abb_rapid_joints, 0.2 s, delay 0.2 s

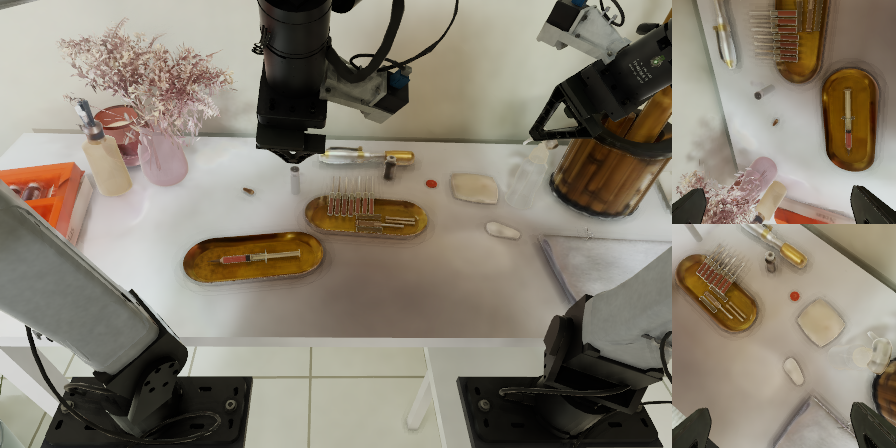R joints -23 76 76 -73 -29 -59, 278 -256 230, 42 36 -84, 65 -76 0, 91. L joints -44 78 80 -73 -21 51, 245 77 237, 47 5 -88, -88 4 -47, 91. Camera -182 46 486, 72 -4 -70, -2 -100 4
T_ROB_R: MoveAbsJ [-22.6,76.5,76.1,-73.1,-29.5,-58.7], vmax, fine, tool0;
T_ROB_R: g_MoveTo 91.4;
T_ROB_L: MoveAbsJ [-44.4,78.0,80.4,-73.3,-21.5,51.0], vmax, fine, tool0;
T_ROB_L: g_MoveTo 91.3;

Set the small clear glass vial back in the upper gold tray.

T_ROB_R: g_MoveTo 92.0;
T_ROB_L: MoveAbsJ [-44.2,76.9,78.9,-73.1,-21.9,51.6], vmax, fine, tool0;
T_ROB_L: g_MoveTo 92.1;
